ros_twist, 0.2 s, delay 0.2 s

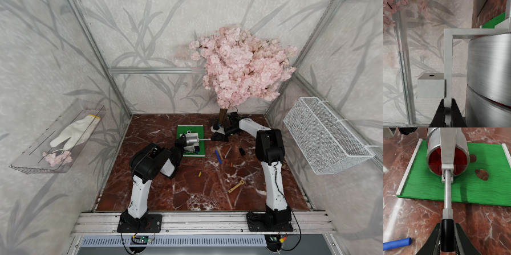R 462 -89 58, -4 80 -60, 100 6 1, 15. L 444 106 115, 97 -23 0, 0 0 -100, 8. Camera -54 58 797, 64 0 -77, -1 -100 0

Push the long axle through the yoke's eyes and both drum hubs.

right_twist: {linear: {x: -0.002, y: 0.001, z: 0.001}, angular: {x: 0.01, y: 0.01, z: -0.01}}
right_gripper: {position: 0.000}
left_twist: {linear: {x: 0.000, y: 0.000, z: 0.000}, angular: {x: -0.01, y: -0.01, z: 0.00}}
left_gripper: {position: 0.000}
